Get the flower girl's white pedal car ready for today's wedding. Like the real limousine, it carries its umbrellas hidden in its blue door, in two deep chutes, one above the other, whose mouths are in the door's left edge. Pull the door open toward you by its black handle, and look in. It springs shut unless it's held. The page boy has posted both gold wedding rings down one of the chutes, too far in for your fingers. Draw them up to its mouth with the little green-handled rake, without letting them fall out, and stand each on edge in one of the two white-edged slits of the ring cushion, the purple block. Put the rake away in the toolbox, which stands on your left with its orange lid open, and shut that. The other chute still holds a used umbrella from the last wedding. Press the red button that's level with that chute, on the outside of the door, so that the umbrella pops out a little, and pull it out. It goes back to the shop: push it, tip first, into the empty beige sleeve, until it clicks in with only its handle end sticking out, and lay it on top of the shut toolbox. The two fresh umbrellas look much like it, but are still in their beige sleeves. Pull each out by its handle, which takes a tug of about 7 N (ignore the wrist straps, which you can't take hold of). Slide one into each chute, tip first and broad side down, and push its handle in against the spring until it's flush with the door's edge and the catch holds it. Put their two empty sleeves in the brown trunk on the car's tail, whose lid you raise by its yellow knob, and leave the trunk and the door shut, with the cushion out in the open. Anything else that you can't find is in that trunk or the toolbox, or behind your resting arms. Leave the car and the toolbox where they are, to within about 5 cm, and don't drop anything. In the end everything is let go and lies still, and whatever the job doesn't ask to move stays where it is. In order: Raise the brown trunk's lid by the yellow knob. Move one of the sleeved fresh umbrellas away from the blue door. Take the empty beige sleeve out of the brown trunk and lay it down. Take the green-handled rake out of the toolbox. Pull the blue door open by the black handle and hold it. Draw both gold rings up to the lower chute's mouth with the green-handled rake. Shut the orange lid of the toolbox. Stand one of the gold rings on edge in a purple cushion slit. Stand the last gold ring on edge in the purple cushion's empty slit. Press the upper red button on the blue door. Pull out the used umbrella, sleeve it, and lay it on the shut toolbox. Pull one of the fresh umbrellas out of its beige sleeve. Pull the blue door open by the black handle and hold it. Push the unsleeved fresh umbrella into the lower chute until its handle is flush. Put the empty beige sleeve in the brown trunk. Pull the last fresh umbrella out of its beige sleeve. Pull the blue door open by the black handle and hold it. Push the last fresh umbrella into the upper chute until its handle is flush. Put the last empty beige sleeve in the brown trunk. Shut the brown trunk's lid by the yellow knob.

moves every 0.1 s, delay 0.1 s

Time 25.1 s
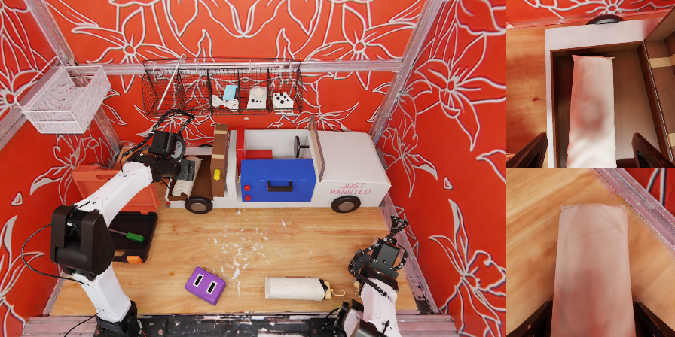C550 R598716325536581546579499439078 L438678396505580559599502489079

R503491504
R503491505
R503490505
R502491505
R503491505
R503491504
R503491505
R503491505
R503491505
R503491505
R503491505
R503491505 L503513508500501500509
R503491505 L506525515501502500509
R502491505 L507530517501503500505
R502491505 L505540514
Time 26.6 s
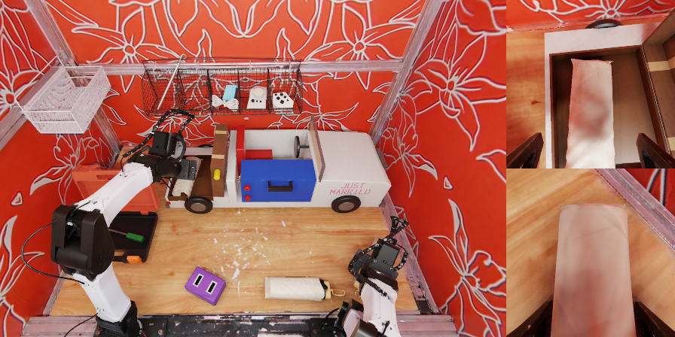C550 R598716325536581546579499439078 L438679398506579561599501489087

R503491505503500499500 L503542509496502501500
R504491505503500498500 L501538505496501501500
R504491505503500498500 L500529505497500501500
R503491506503500498500 L499527504497500501500
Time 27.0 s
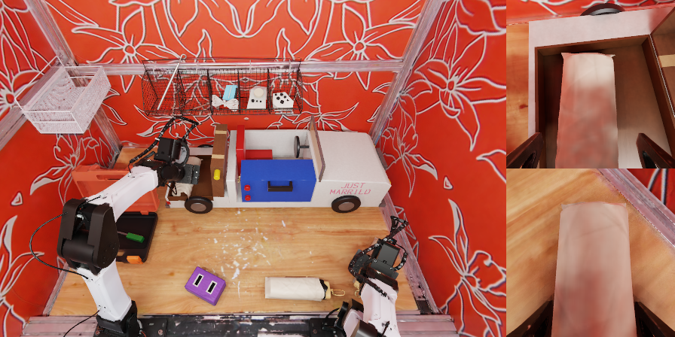C550 R598716325536581546579499439078 L439688399507579560599501487087

R503491505503500498500 L499526505497500501500
R504490505503500498500 L499527504497500501500
R504491505503500498500 L499528503496500501500
R504491506503500498500 L498524502496500501500
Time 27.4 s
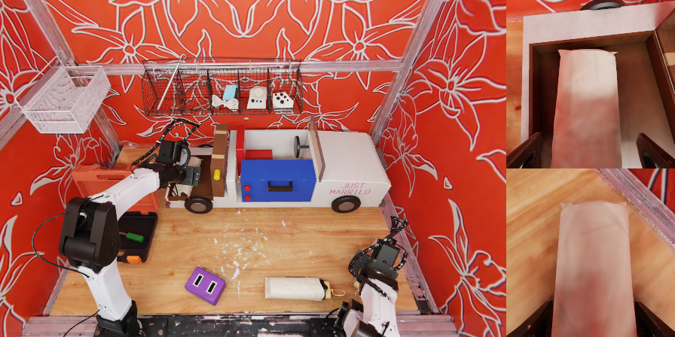C550 R598716325536582546579499439078 L439690400507579561599501487087

R504491506503500498500 L498520503496500501500
R504490506503500498500 L498514502497500501500
R504490506503500498500 L498509502498499501500
R504491506503500498500 L498509502
R504491506503500498500 L498509502
R505491506503500498500 L498509502
R505490506503500498500 L498509502
R504490506503500498500 L498509502
R504490506503500498500 L498508502
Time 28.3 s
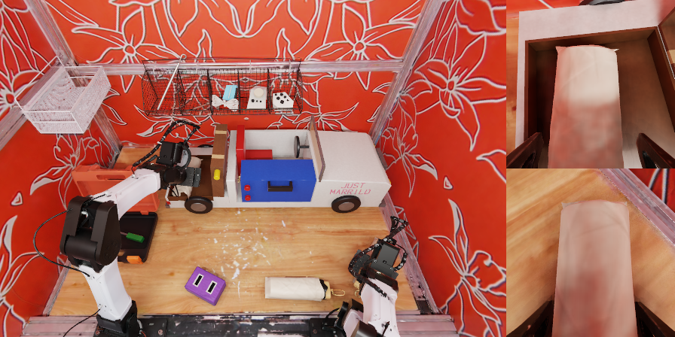C550 R598716325535582546579500439078 L440692400507580560599501487087

R504490506503500498500 L498506502
R505490506503500498500 L499501502
R504490506503500498500 L499497502
R504490507503500498500 L499497502
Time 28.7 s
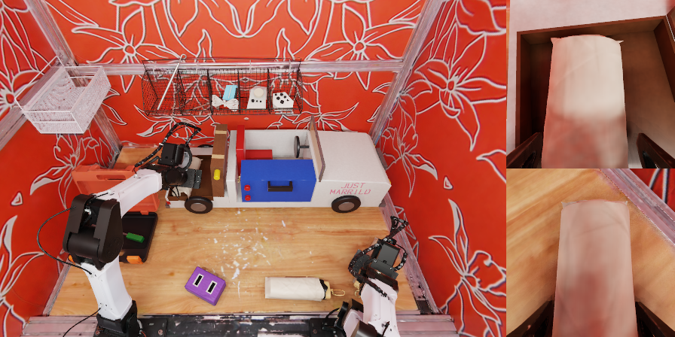C550 R598716325535582545579500439078 L440694400507581558599501487087

R504490507503500498500 L499497502
R505490506503500498500 L499496502
R505490506503500497500 L499496502
R505490506503500497500 L499497502
R505490507503500497500 L500497502
R505490506504501498500 L500497502
R505490506504501498500 L499497502
R505490506504500498500 L499497502501500500460
R505490507503500497500 L499497502501500500460
R505490507503500497500 L499497501501500500460
R505490507503500497500 L499497502501500500460
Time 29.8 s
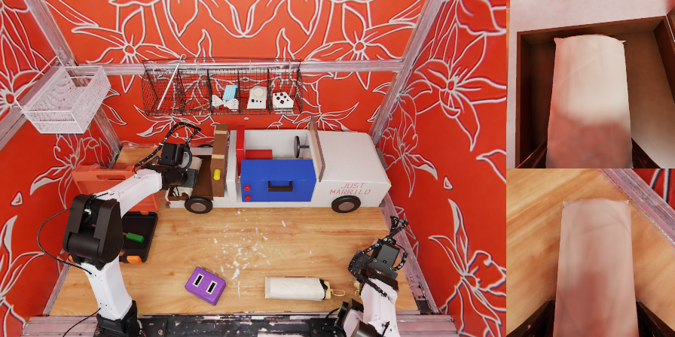C550 R597716325535582546580500439078 L440694400507581558599501487058

R506490506504501497500 L500497502501500500460
R506490506504501498500 L500497501501500500460
R506475506505501497500 L498473495500501501490
R505459505505501496500 L496449489499502501490
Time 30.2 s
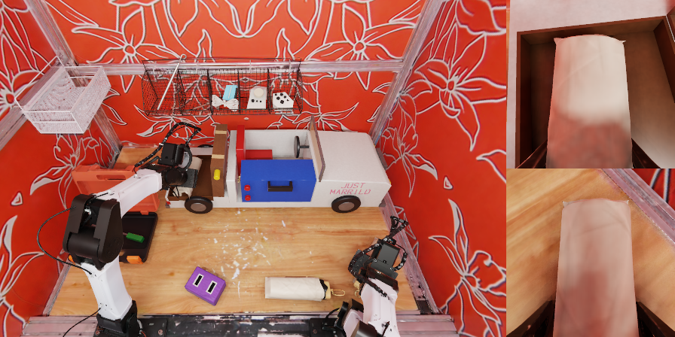C550 R597716325535582545580500439078 L440694400507581558599501487058

R505446505506501495500 L494430476499505501490
R503444503506501496500 L492419463501508500490
R500466497502501498500 L492440464500507500490
R499485495 L492454464499506500490
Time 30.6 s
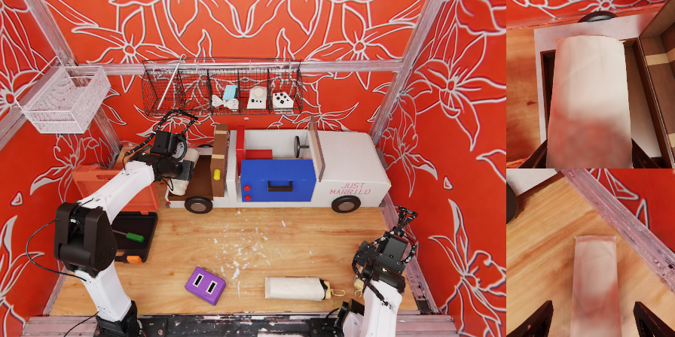C550 R599700327538577552580501440078 L439677396508580559599502483058

R499496496 L493468465497506501490
R502495499 L494470461495507501490
R504492502 L494460460498508500490
R504491503503501498500 L496453459500508499490
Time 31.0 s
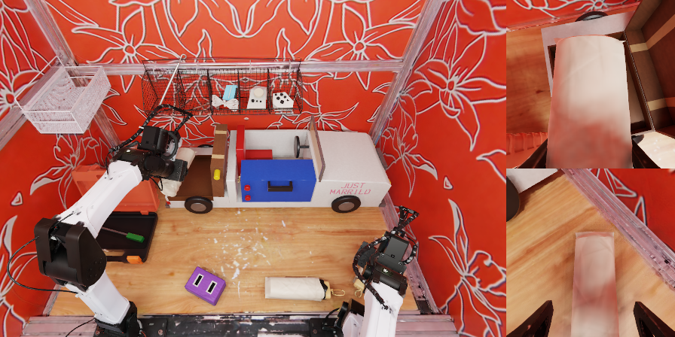C550 R597700325537579550580501439078 L438668387511583555598502478058

R505491504503501498500 L497453458501509499490
R505490504503501498500 L498465466500507500490
R504490504503501497500 L501470465499508500490
R504490505503501497500 L505471463499509500490
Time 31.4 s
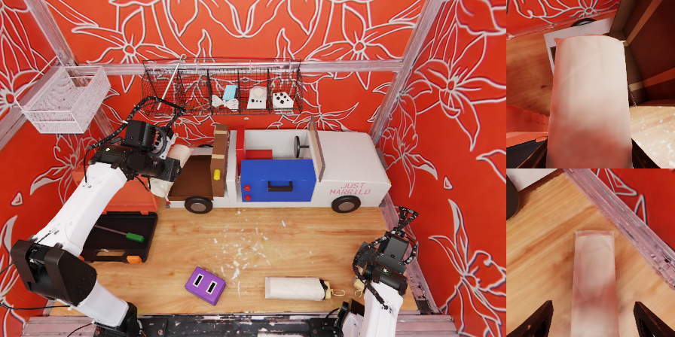C550 R597700325537579549580501439078 L437656378515582556596501472058

R504490505503501497500 L508466458500511499490
R505490504503501497500 L506468465501510499490
R504494503502501498500 L513468464503512499490
R502498501501501499500 L519471463502513499490
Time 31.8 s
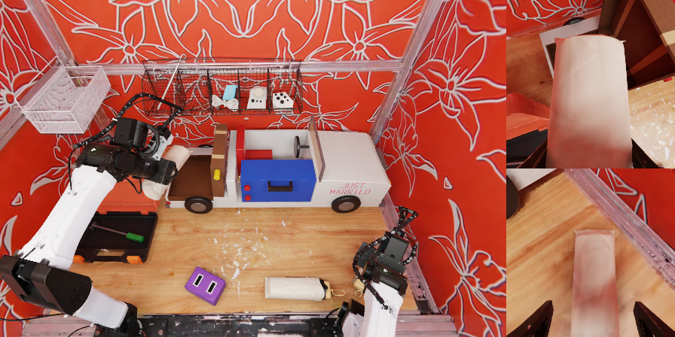C550 R597700325537579549580501440078 L438649370519582554594501465058

R501502499499500500500 L523471460502515499490
L530477463503516498490
L535486467504516498490
R501499501 L539495471504516498490
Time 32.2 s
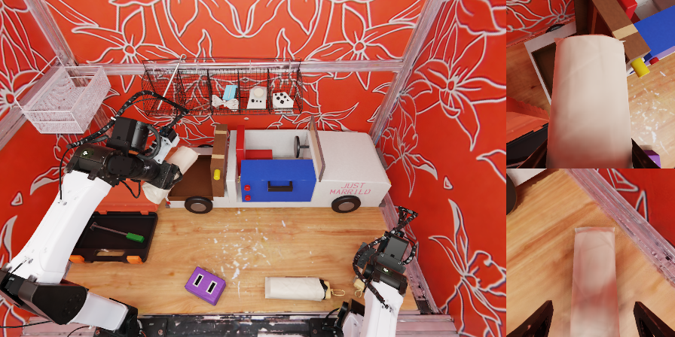C550 R597701324536580548580500440078 L448642361528580553587502451058

R502498502 L540505478503515498490
R502498502 L540508486504514497490
R502498502 L542508491506513496490
R502498502 L530502495506509496490
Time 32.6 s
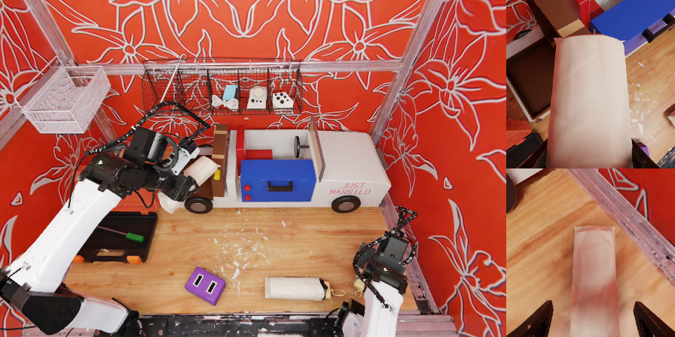C550 R597701324536580548580500440078 L459646355535580548579502439058

R502498502 L529504497505508496490
R502498502 L530508498504508497490
R502498502 L536518497502510498490
R502498502 L531518498501509499490
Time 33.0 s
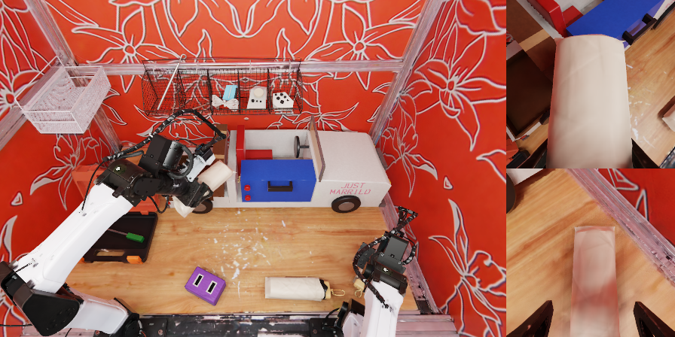C550 R597701324536580548580500440078 L470650353542578546572502431058

R502498502 L531520499501508499490
R502498502 L533520498502510498490
R502498502 L539522495502512498490
R502498502 L532518497502510498490
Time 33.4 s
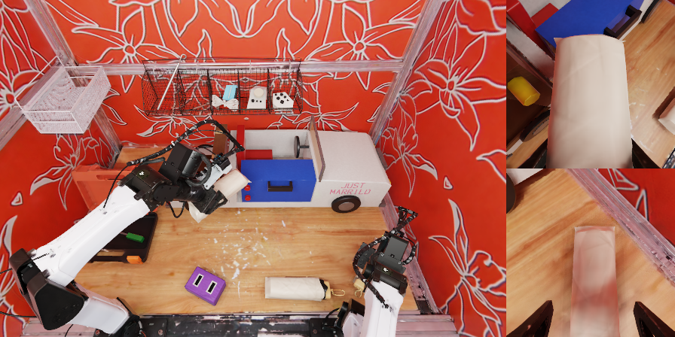C550 R597701324536580548580500440078 L479657353544579542567502426058

R502498501 L533518498502510498490
R501498501 L534519497502510498490
L538523496502512498490
L531520496501510498490
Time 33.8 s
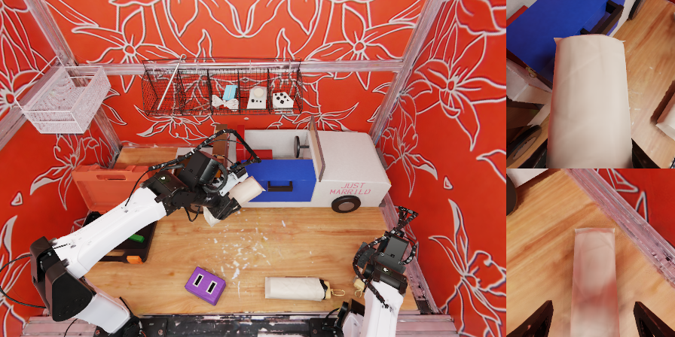C550 R597701325536580548580500440078 L488664352548579538560502420058

L530520496501510498490
L532519496501510498490
L538524494501512498490
L530520494501510498490
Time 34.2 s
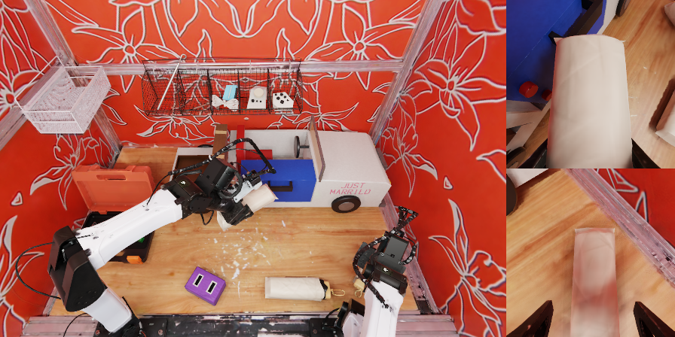C550 R597701325536580548580500440078 L498671352551579533553502415058

L532516495502510497490
L535512496503511496490
L543513496503513496490
L545517495502514497490
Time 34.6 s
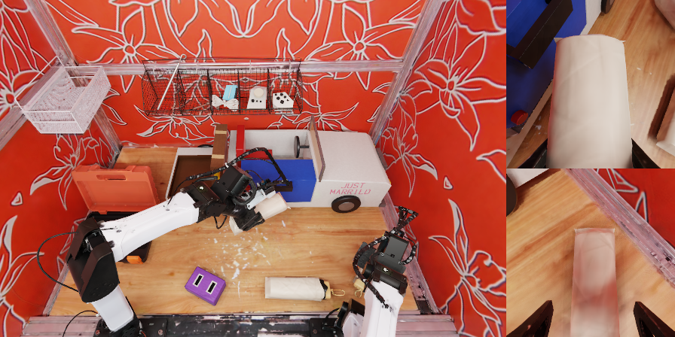C550 R597701325536580548580500439078 L507679350553580528545502411058

L545515495502514496490
L543514494502514496490
L533507495502511496490
L533508493502511497490
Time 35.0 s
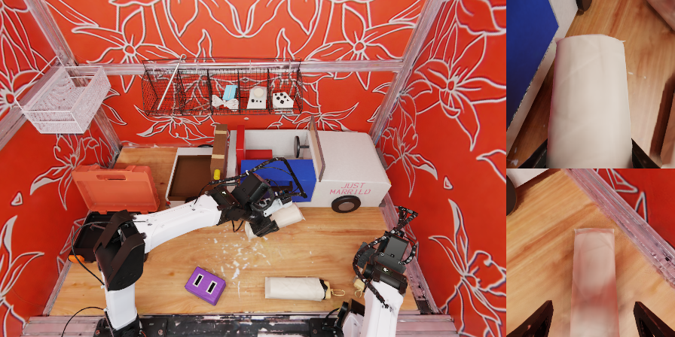C550 R597701325536580548580500439078 L520689349556580520533501405058

L535510492501512497490
L541515491501514497490
L531512491500512497490
L529514487500512499490
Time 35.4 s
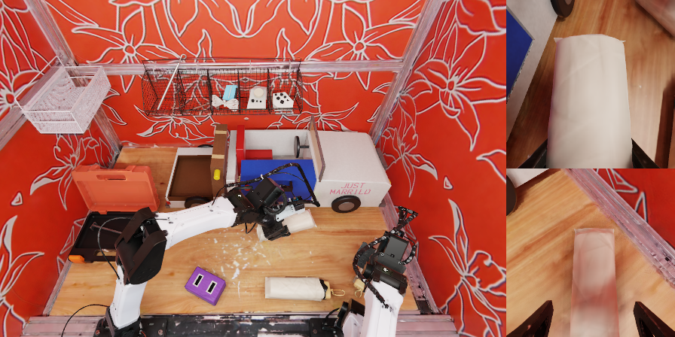C550 R597701325536580548580500439078 L530696347558580514523501403058

L531513486499513499490
L538516484499515499490
L526515484498512500490
L524516481498512502490
